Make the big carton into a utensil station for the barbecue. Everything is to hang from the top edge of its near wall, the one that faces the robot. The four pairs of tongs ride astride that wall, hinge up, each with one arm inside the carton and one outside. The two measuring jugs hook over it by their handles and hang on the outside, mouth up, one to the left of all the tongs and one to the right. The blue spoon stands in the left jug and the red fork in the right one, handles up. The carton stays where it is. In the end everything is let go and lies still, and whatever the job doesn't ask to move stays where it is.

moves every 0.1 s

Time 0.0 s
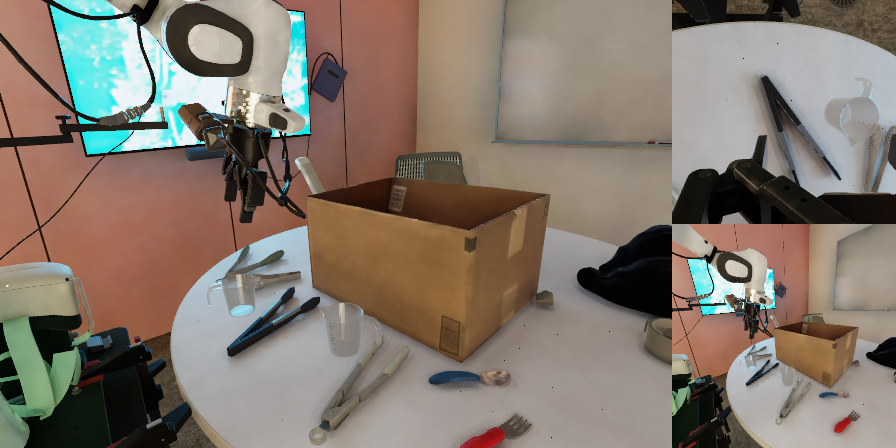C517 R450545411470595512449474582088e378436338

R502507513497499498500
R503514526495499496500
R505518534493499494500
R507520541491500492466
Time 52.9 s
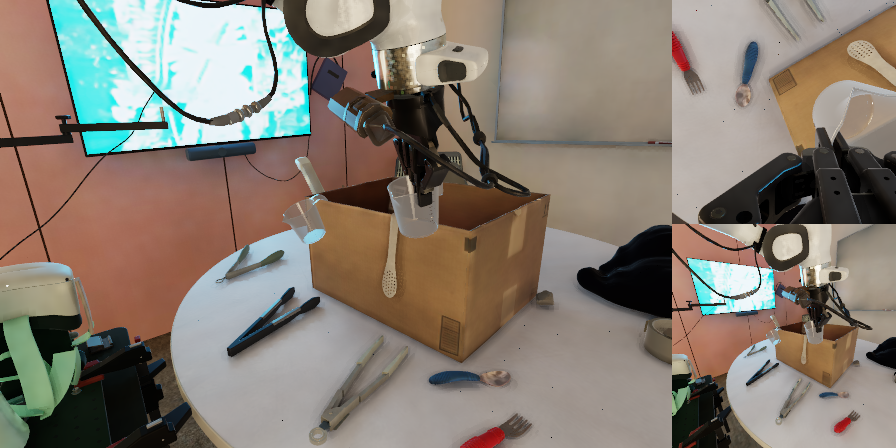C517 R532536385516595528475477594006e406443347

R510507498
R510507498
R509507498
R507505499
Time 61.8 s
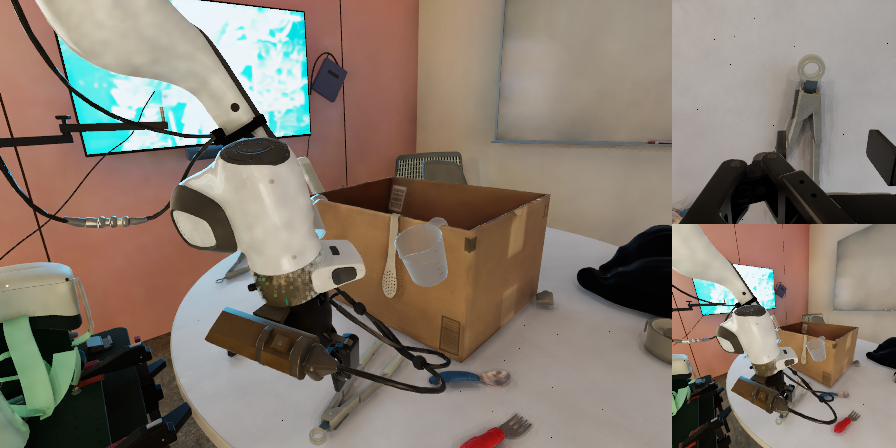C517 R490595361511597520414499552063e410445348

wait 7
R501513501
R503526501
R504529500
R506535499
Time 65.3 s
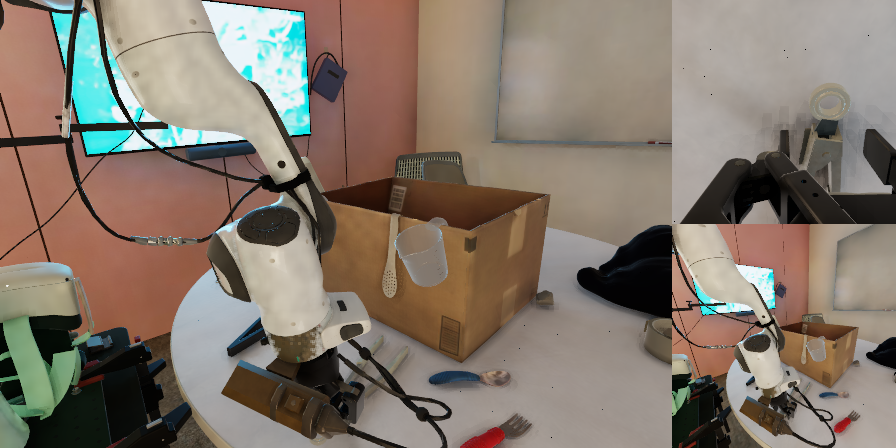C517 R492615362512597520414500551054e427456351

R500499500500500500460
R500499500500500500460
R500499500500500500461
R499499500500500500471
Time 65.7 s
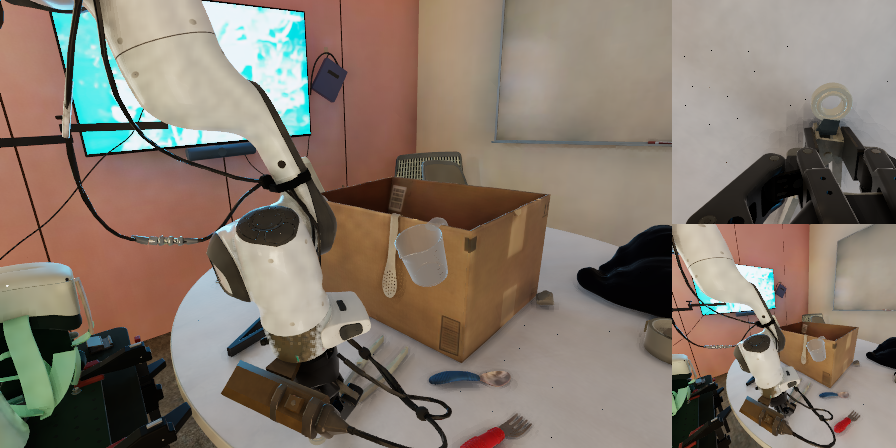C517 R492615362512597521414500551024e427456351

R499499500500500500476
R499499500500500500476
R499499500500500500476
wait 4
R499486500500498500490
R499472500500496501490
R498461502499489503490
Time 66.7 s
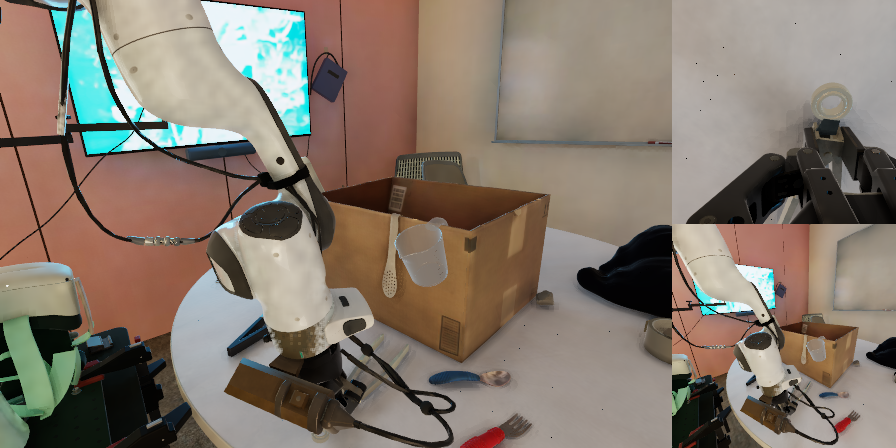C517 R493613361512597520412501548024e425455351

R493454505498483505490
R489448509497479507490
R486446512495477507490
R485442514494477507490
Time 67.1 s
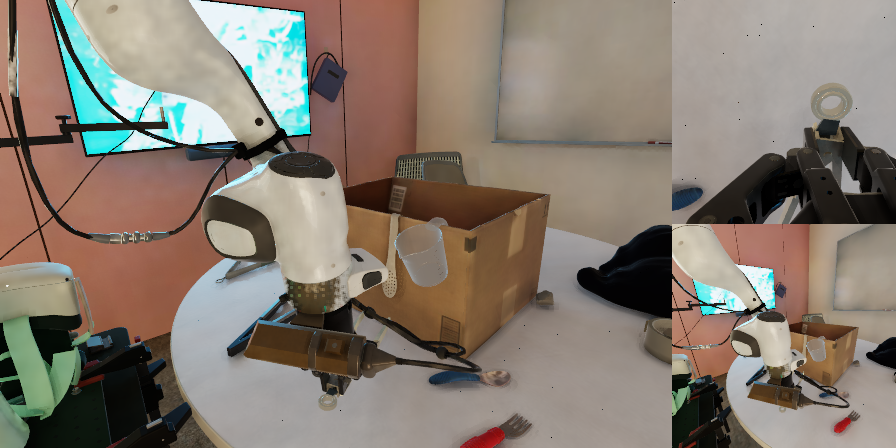C517 R494599364503598518404498527024e415448350

R485439515492477506490
R488435517490478506490
R492432518489478505490
R498429520488479503490
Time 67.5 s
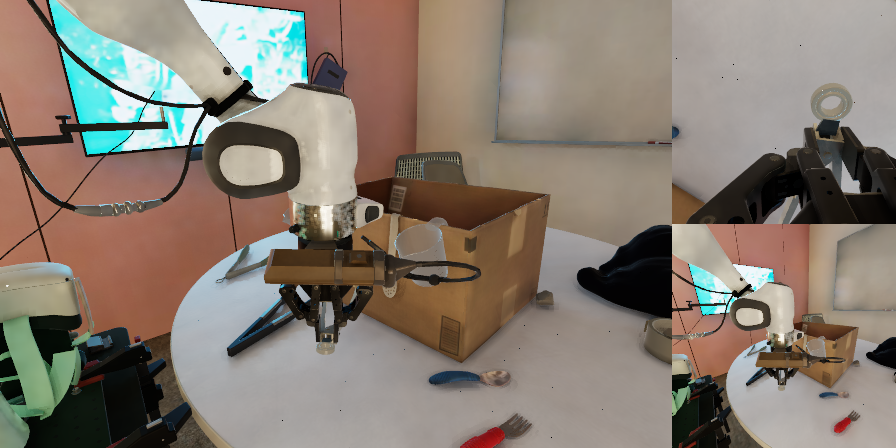C517 R492580370496600508400495502024e403442346

R501428520487479502490
R505428520485480501490
R508428521484481500490
R511429523483482498490
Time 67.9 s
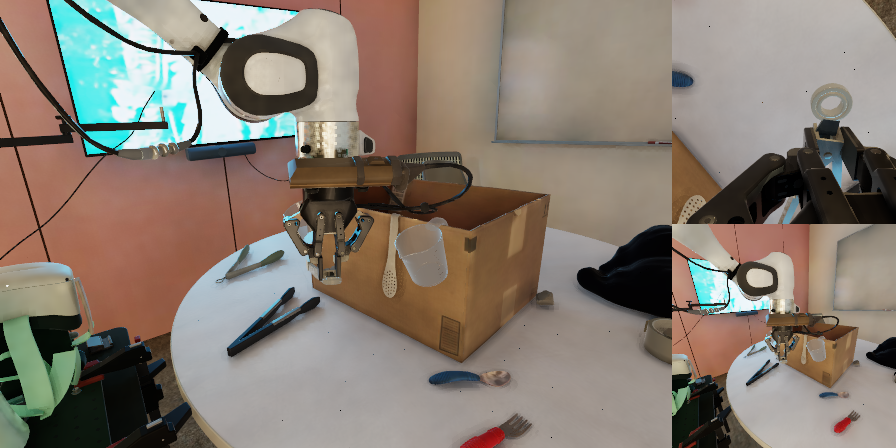C517 R494558378496600494402495480024e395439344

R514431524483483497490
R517432525482484496490
R520433525482485495490
R523434526481486494490
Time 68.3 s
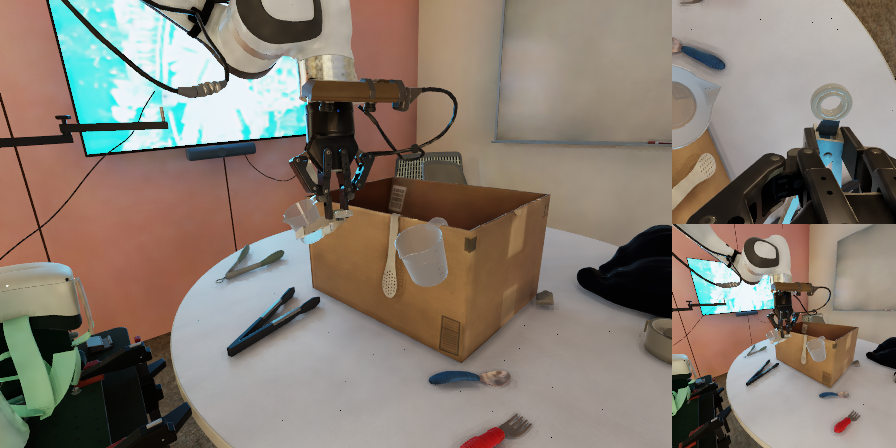C517 R498540385503598481407496463024e393439345

R526435527481486493490
R529438530481487492490
R532441532480487492490
R535443534479487491490
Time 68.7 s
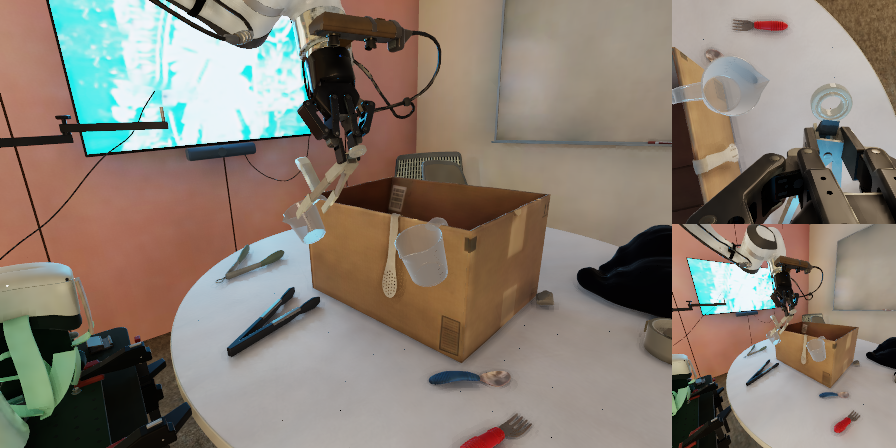C517 R505517396518592466415497448024e394440350

R538444536479487490490
R539446538479488488490
R539447538478489487490
R538452538478491486490
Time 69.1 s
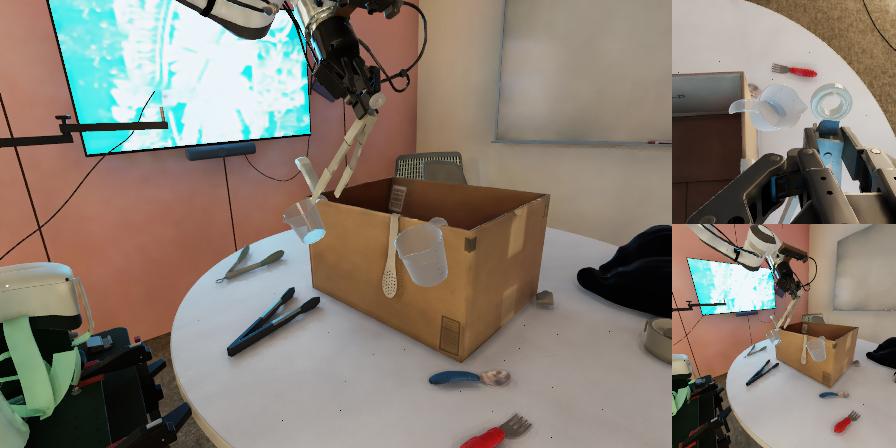C517 R514501407536581453423497436024e399443359

R536455538478492485490
R533463536478494485490
R531468534477495484490
R524478526480498486490
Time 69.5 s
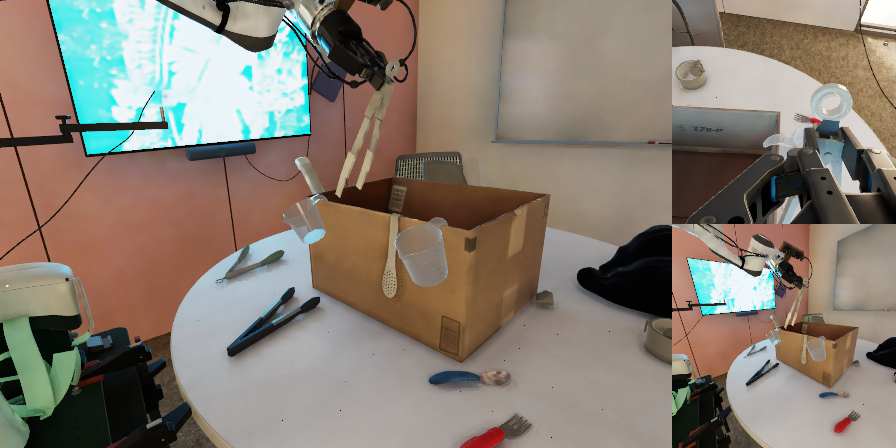C517 R522490417552564443429495430024e403448369

R518486520483500488490
R514490513486501490490
R511491509488502490490
R508491506491502491490
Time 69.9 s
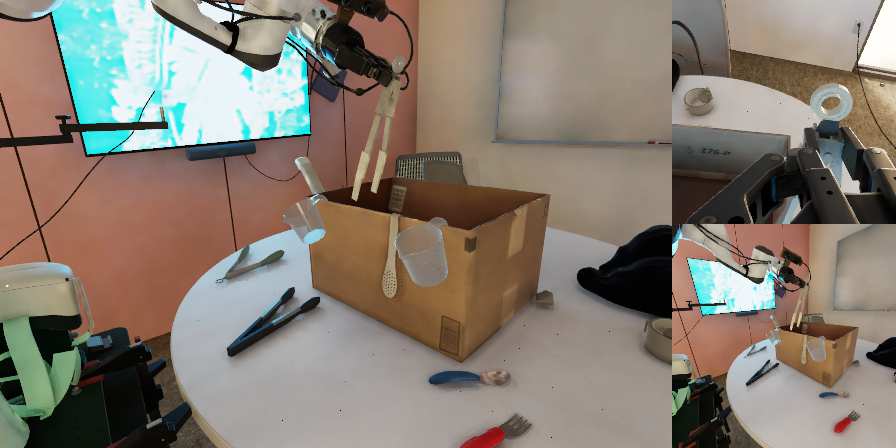C517 R526489421558552437430492429024e406453375

R506494505490503490490
R504496505488503488490
R503497504490503490490
R501498503493503492490
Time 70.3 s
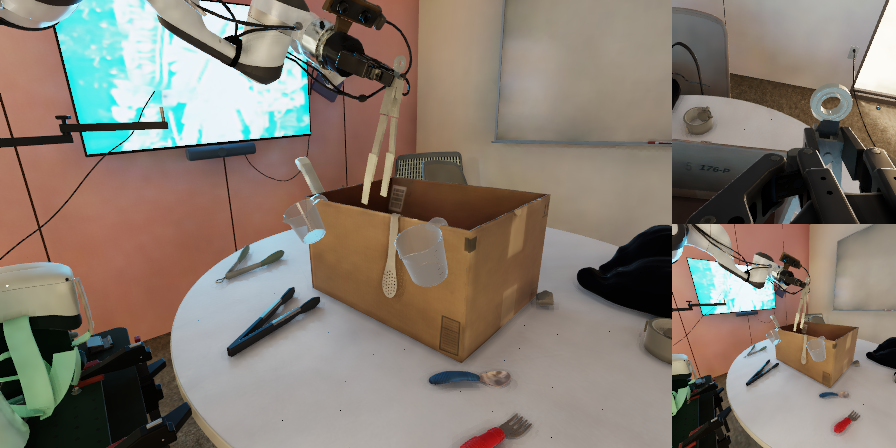C517 R527489423561543433430490430024e406455378

R501497501496503494490
R501493499497503495490
R500492498497503495490
R500493499498503495490
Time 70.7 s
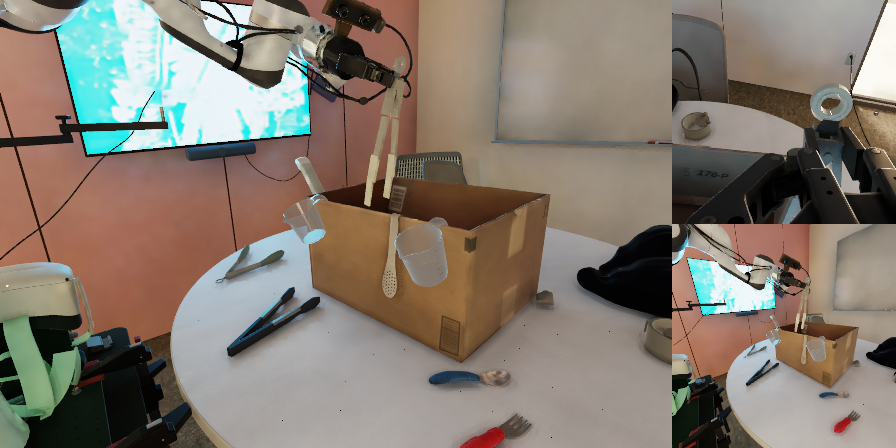C517 R527488422561540432429490430024e406455379

R500495501498502496490
R500498502499502498490
hold
hold
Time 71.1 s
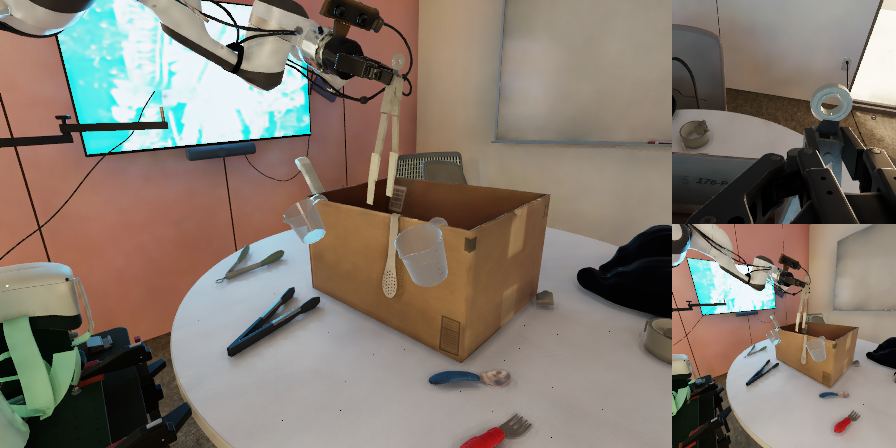C517 R527488423561538430427491432024e406456380

hold
hold
hold
hold
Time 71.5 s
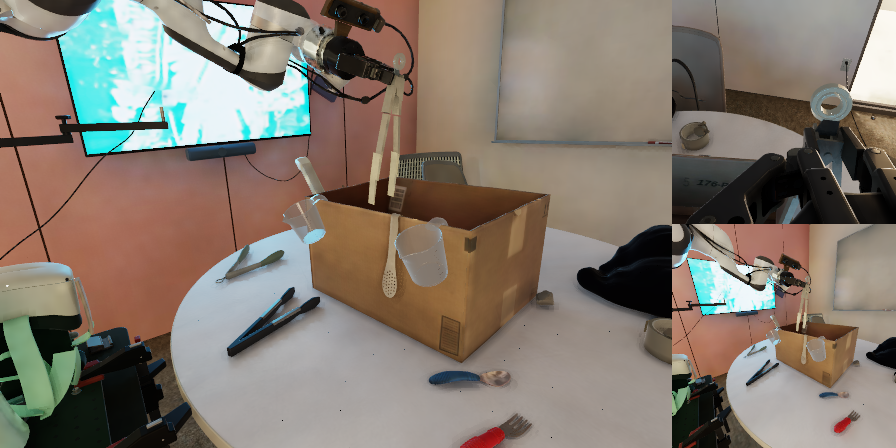C517 R527488423561537430427492432024e407457380

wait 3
R498515500500499499490
R496530501
R496533502
R496541504
R496545505
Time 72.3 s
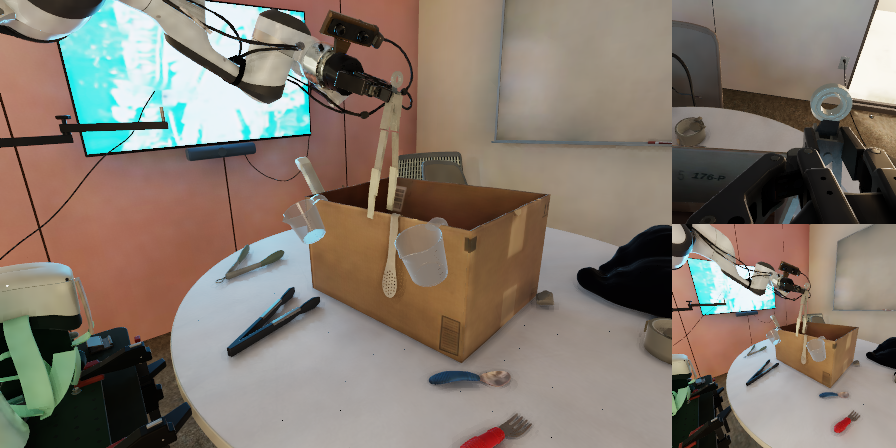C517 R526496423560537429426491433024e407458382

R495549505501498499490
R496537504
R496538504
R496540504502497499490
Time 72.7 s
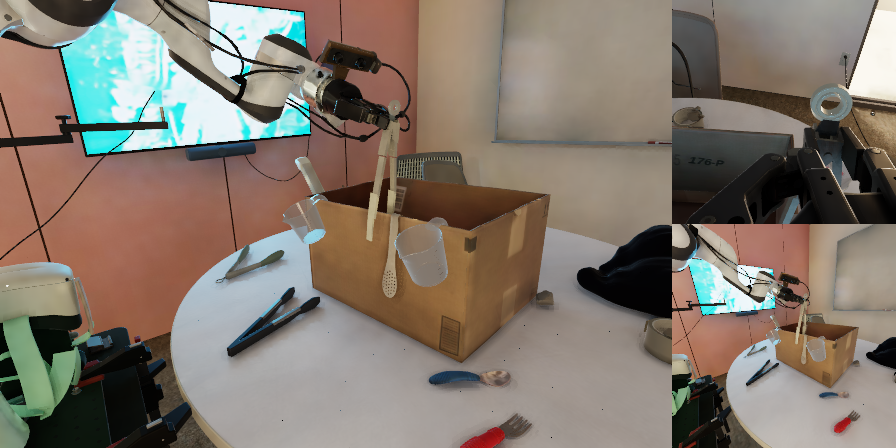C517 R525508424560536429426492433024e407459383

R495546505502497499490
R495537503
R495538504
R495540504
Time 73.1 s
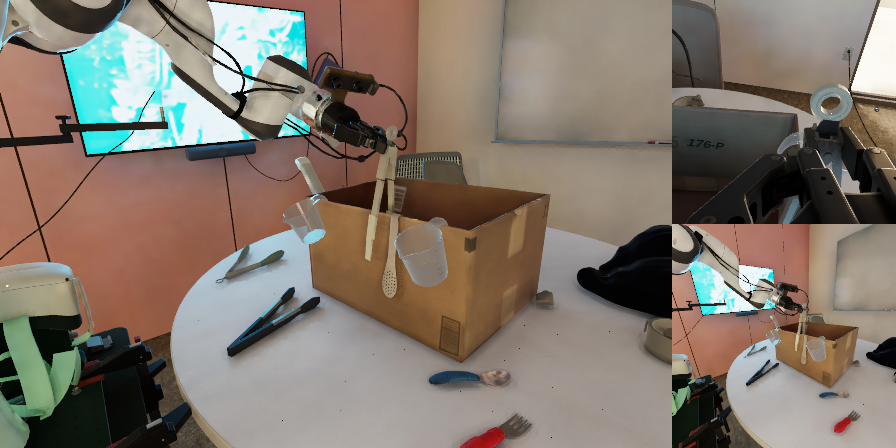C517 R524518425561536429427492433024e408461385

R495546505
R496536504
R496535503
R496532503
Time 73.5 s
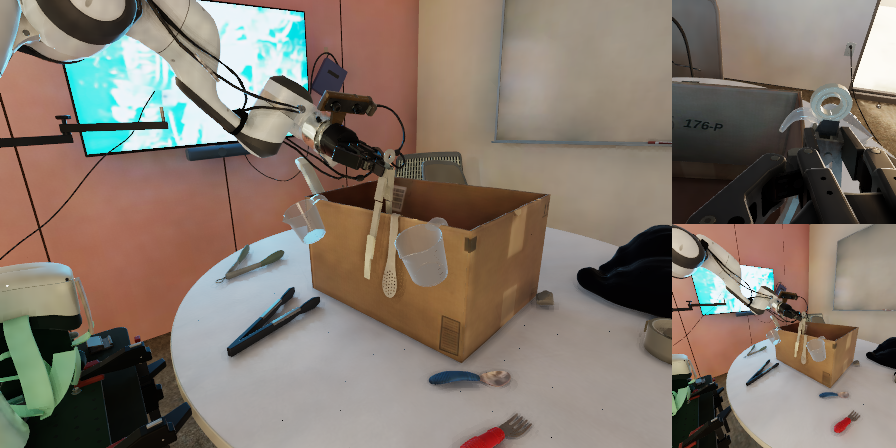C517 R523529426561536429427492432024e409464387

R496530503
R496528503
R497522502
R497519502
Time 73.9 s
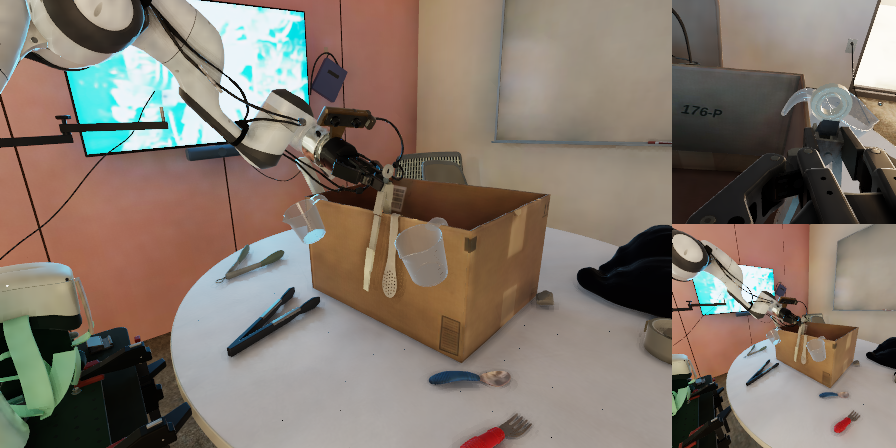C517 R523537427561535429427492432024e410466389

R497516502
R497515502
R497515502
R497515502
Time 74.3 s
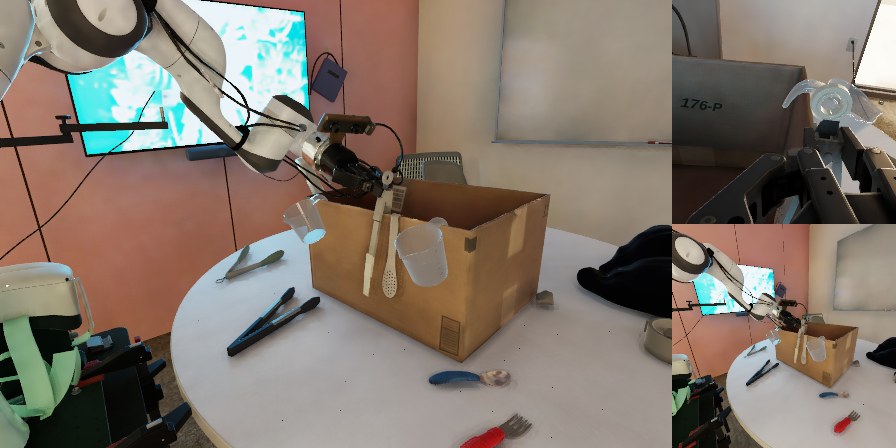C517 R522540427562535430427492432024e411468390

R497515501
R497514501
R497511501501499501531
R497509501502499501531
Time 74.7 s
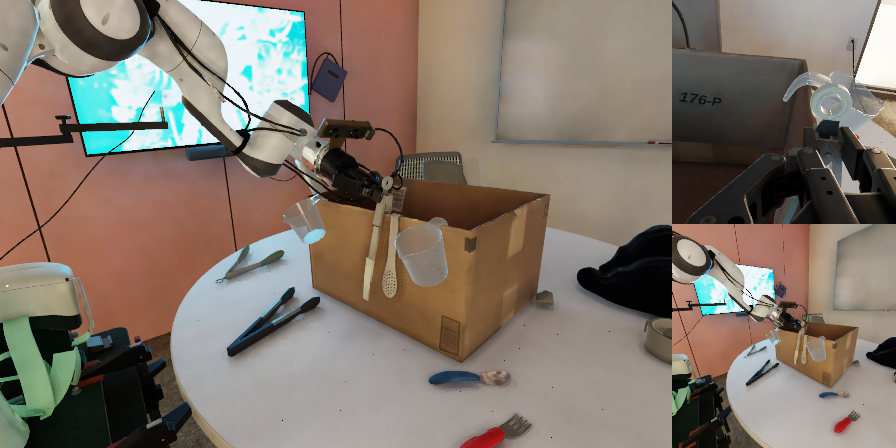C517 R522542428562535429427492432024e411468390

R497506501502499500530
R497505501502499500521
R497505501502499500512
R497505501
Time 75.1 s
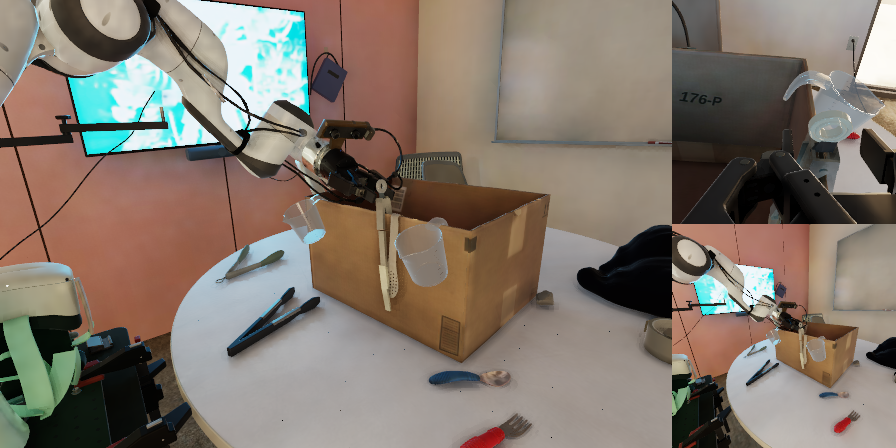C517 R522543428562535430427493432055e411469391

R498505500
R498504499
R498502498
R498500498
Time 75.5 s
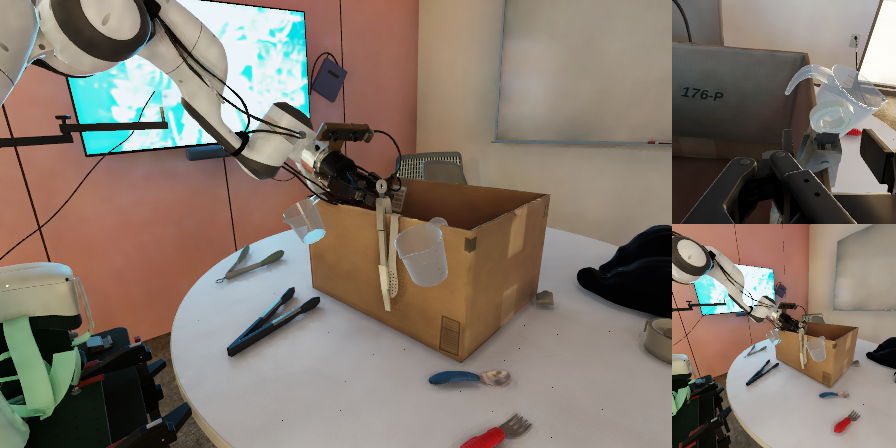C517 R522544428562536430427493432054e411468391

R499499498
R499498499
R499498499
R500498499
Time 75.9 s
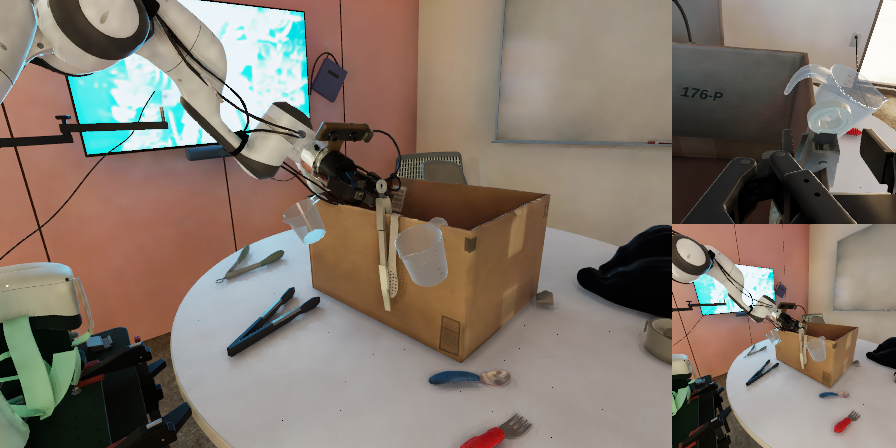C517 R522544428562536431427493432054e411468390

hold
hold
hold
R497490504
R493479509
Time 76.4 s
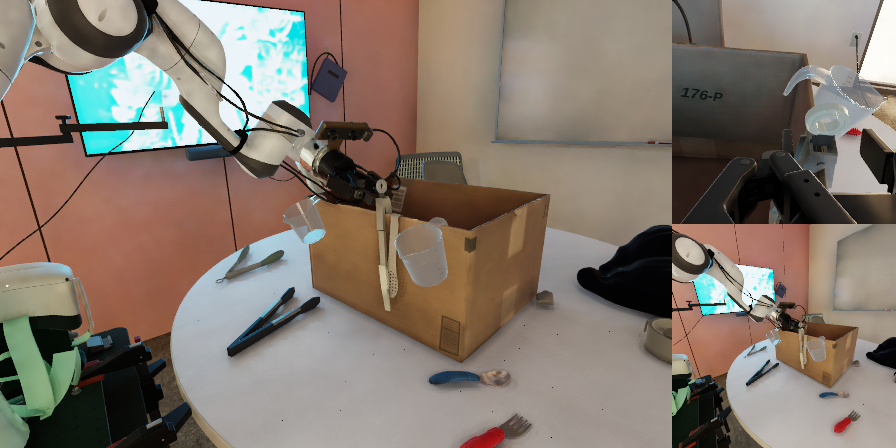C517 R521543428562537431428494431054e410467390

R487469512503502502500
R482461513505505504500
R475469507510510507500
R470481502515514509500
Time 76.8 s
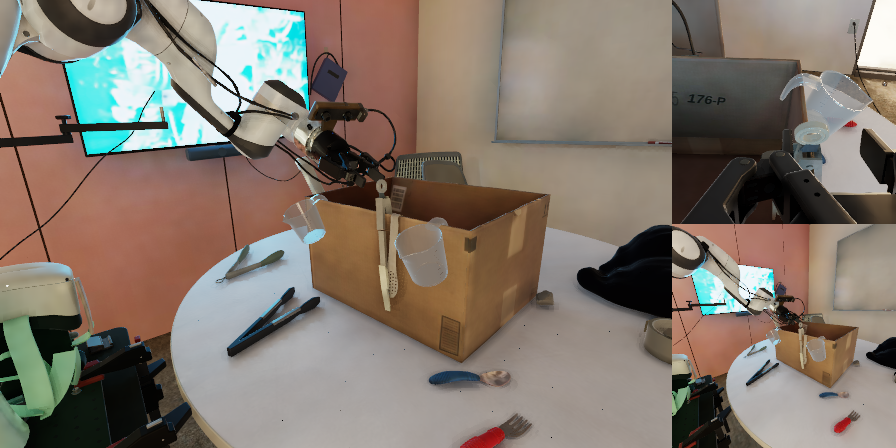C517 R517535431560542432426497433054e408464388

R463495495518516510500
R459505491519518510500
R456512487518518508500
R453517484517518507500
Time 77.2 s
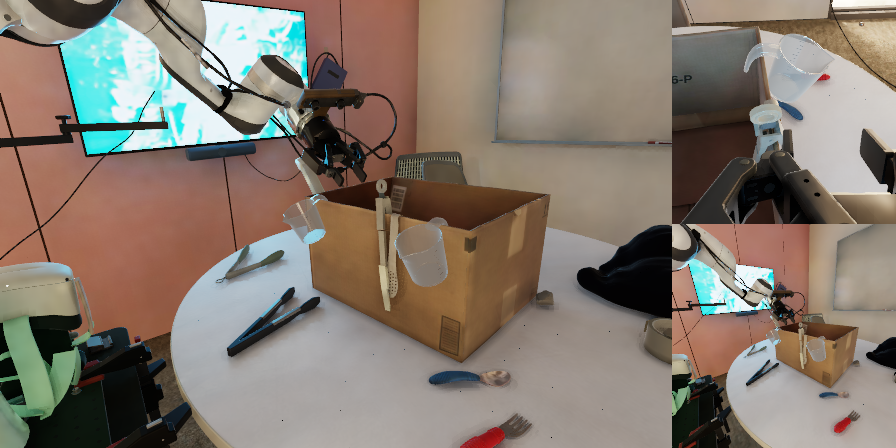C517 R507534430545560434416502445054e407459383

R460516485513515505500
R460519485513514505500
R459522486514514504500
R462522487514513504500
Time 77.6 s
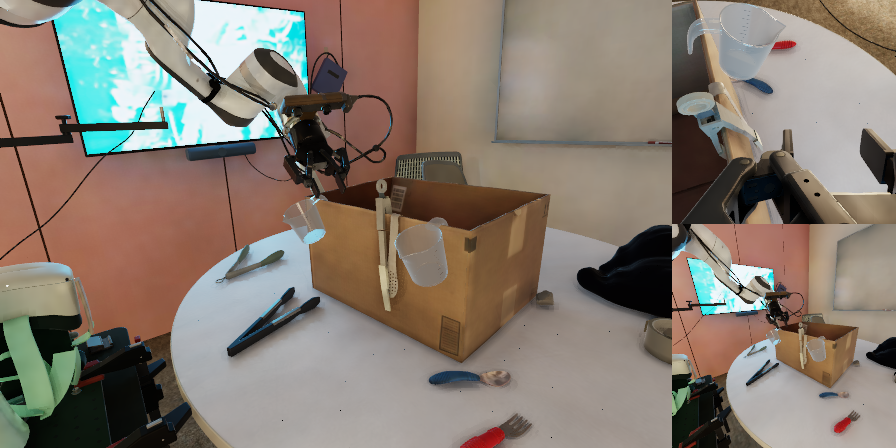C517 R495539427533570437409505459054e404454378

R461523485514513503500
R460524485515514503500
R461524485514514503500
R460525485514514503500
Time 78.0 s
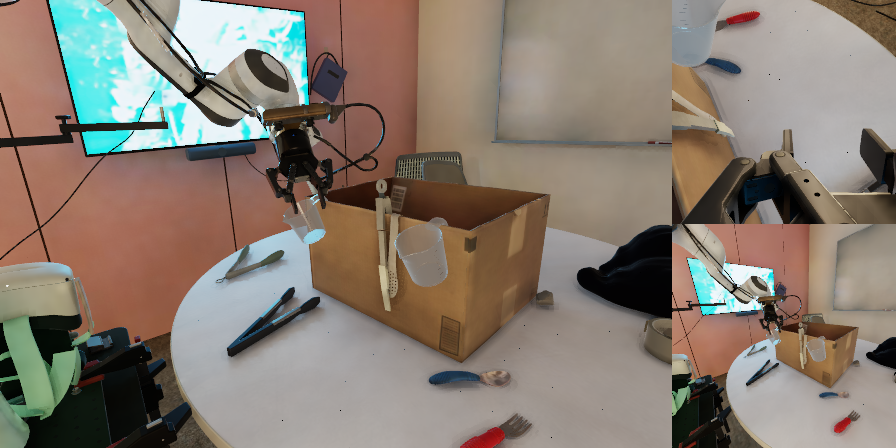C517 R483548423522580444404508474054e400448371

R460527485514514503500
R462526486514514503500
R462527486514515502500
R462528486514515502500
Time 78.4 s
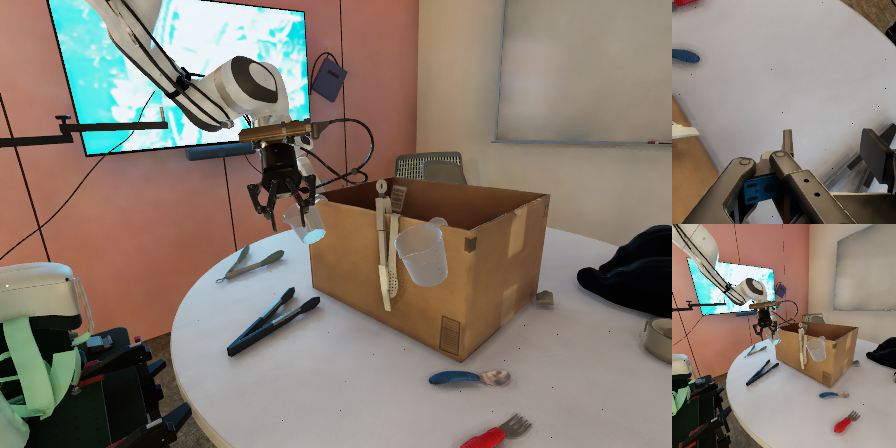C517 R472556419513587453401509489054e397444364

R465526487513514502500
R465527487514515502500
R465528487514516501500
R468526488513515501500
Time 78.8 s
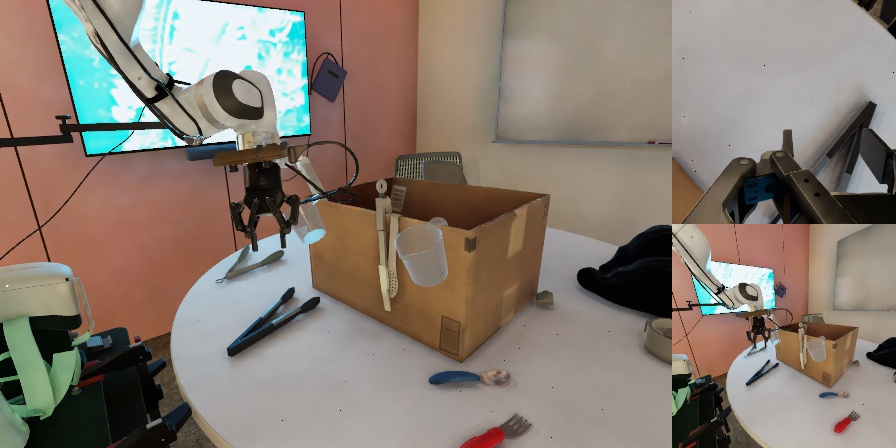C517 R462566415507593463400509504054e393441359

R468527488514515501500
R469529489515516501500
R473526490513515501500
R474527489513515500500
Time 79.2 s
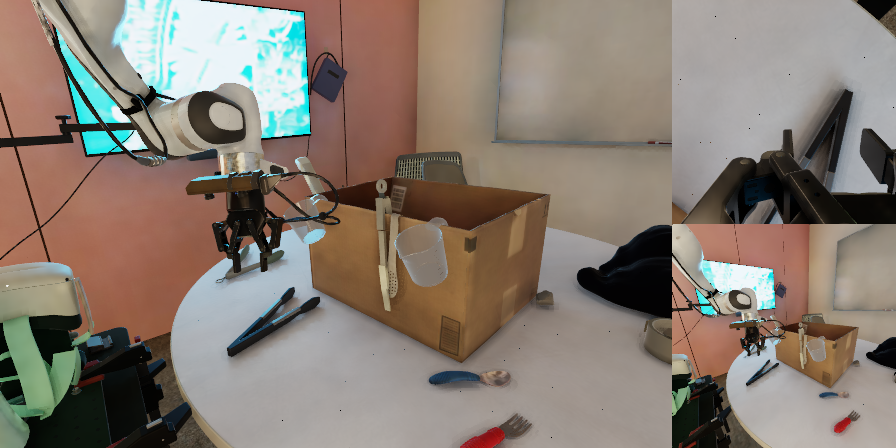C517 R453575412502597475402507520054e390439354

R474529490514516500500
R478525491513515500500
R482525492513514500500
R487523494512514499500
